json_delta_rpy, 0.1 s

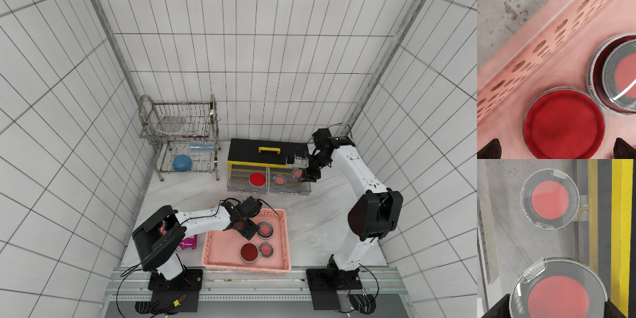R 373 -214 190, 17 30 -94, 98 -17 12, 61. L 202 31 48, 25 -25 -94, -71 -70 0, 91. Camera -124 68 886, 64 0 -77, 0 -100 0

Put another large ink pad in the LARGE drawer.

{"right": {"position": {"x": -0.4, "y": 0.0, "z": -1.7}, "rotation": {"roll": 0.0, "pitch": 0.1, "yaw": -0.1}, "grip": 0.55}, "left": {"position": {"x": -0.1, "y": 0.2, "z": -0.5}, "grip": 1.00}}
